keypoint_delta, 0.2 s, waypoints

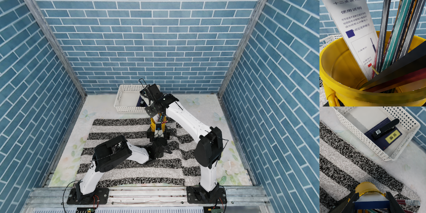R -42 647 529, -25 80 54, 76 -18 62, 41. L -7 775 485, -1 10 99, 100 2 0, 91. Camera 871, 0 76 65, 100 0 0

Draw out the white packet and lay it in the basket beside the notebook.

R497487499507499505492502494 L502498500480496500521499500
